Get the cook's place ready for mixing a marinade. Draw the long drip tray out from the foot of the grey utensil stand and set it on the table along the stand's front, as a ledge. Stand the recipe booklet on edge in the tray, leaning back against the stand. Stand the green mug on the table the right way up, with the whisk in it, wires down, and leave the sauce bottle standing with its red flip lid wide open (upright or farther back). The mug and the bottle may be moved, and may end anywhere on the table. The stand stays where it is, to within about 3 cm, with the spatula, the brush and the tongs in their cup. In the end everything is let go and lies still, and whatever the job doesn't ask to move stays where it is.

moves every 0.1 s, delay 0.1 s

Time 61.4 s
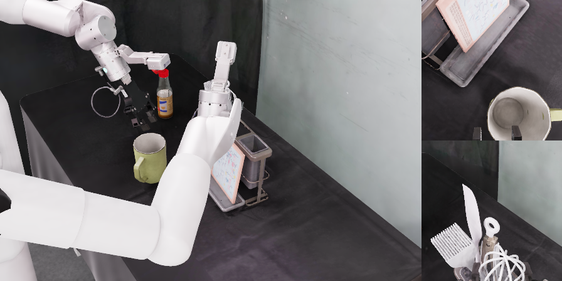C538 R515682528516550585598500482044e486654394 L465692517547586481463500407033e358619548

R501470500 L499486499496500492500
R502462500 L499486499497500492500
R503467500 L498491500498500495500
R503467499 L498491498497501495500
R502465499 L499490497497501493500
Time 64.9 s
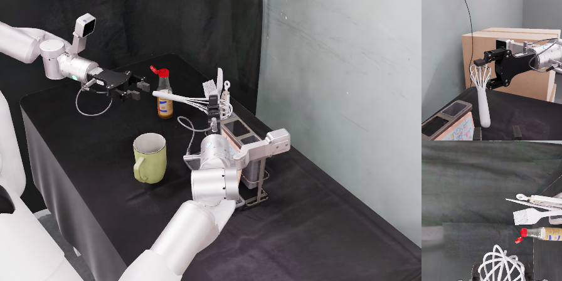C538 R506658488500504600509599496044e464678359 L465658501588503453453499412033e335625543

R495503492502501505490e486508498 L502500499499500498500
R497502493502501505490e485509500 L501500499499500498500
R495501494502501505490 L501500499499500498500
R496502493501501505490 L501501499499501498500
R496502494501501504490 L501500499
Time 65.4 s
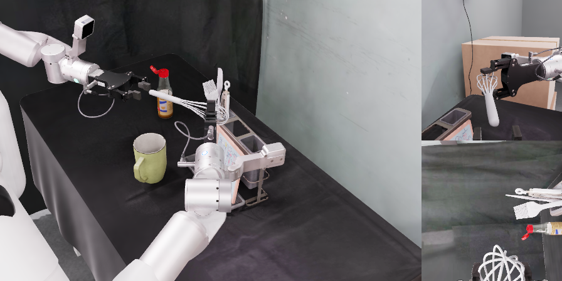C538 R504659485501501600500600499044e458681357 L466657500588498453453500412033e336626544

R499502496e491505502
R500500498e494504504
hold
hold
hold
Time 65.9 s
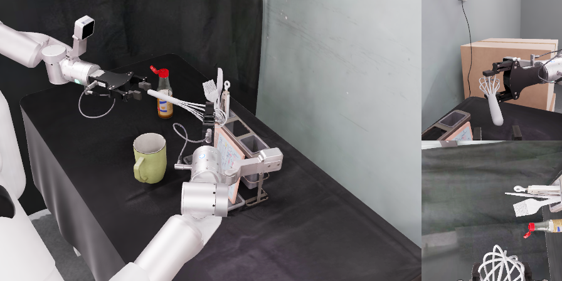C538 R503660484502500600497600500044e456682357 L466657500588498452452500412033e338627544

L507494496497498494500
L513488492494497488500
L513494489494498489500
L511501492495499492500
L509502494496499493500
L506503497498499496500
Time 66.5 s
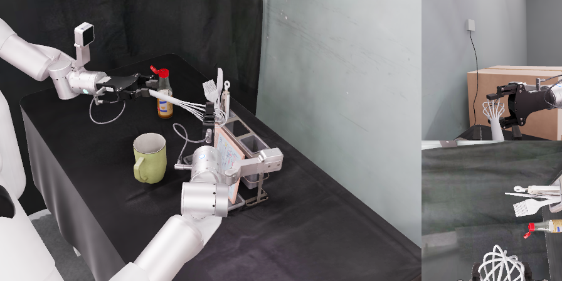C538 R503660484502500600497600500044e456682357 L471653497588479457456500410033e347631546

L505503497498500497500
L506501498498499496500
L507501497498499496500
L506501496498499495500
L506501497498499496500
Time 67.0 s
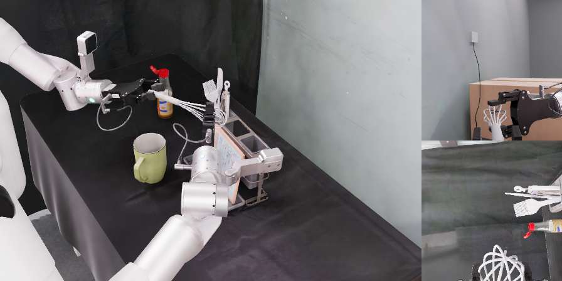C538 R503660484502500600497600500044e456682357 L474654496587471459457499410033e353635546

L503501498
hold
L500499502
hold
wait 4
L500500500500500500466
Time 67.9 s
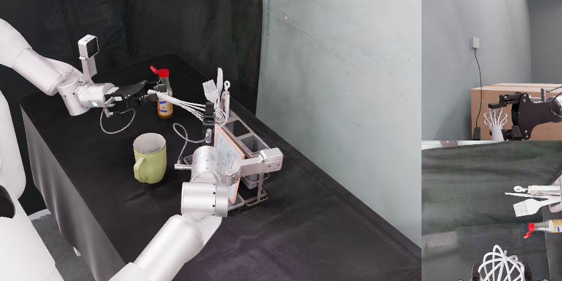C538 R503660484502500600497600500044e456682357 L476654495586468460458499409033e355636546

L500500500500500500466
L500500500500500500478
L501500500500500500488
L501500500500500500488
L500500500500500500488
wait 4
R500500500500500501523
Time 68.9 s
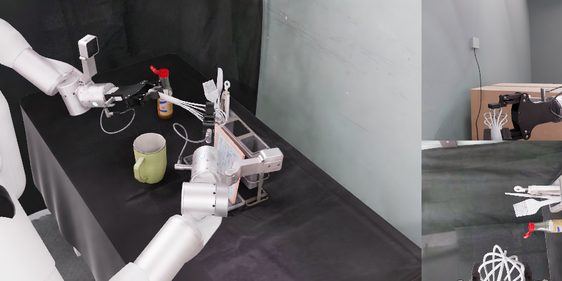C538 R503660484502500600497600500044e456682357 L476654495586468460458499409012e355637546

R500500500500500501523
R500501500500500500519
R500501500500500500505
hold
hold
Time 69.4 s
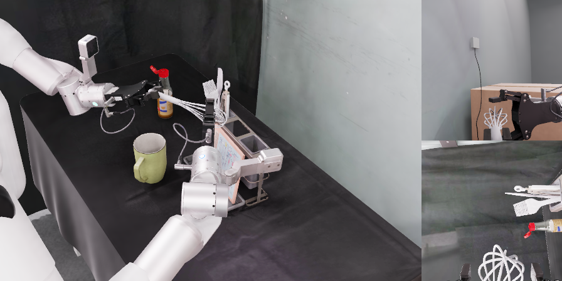C538 R503660484502500600497600500066e456682357 L476654495586468460458499409012e355636546

hold
R500500497 L494499503
R500500493 L488498506
R501500490 L481497509
R501500490 L477496510
R501499491e492504500 L479497511504500507490
R500499491e491505501 L483498511508500514490
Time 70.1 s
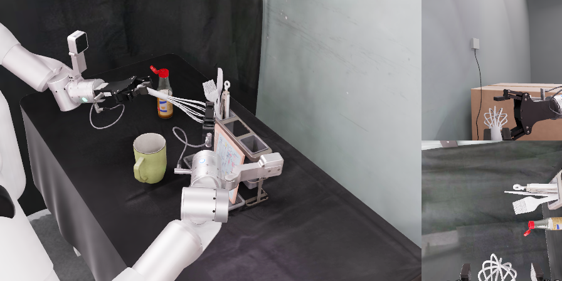C538 R503660480502500600496600500066e454682355 L468654499587471460458499409012e346633545

R500499491 L488494511509500516490
R500500490 L491493509509500516490
R501500490 L493492507510500516490
R501500490 L494493507510500516490
R501500491e493503499 L496493507509500515490
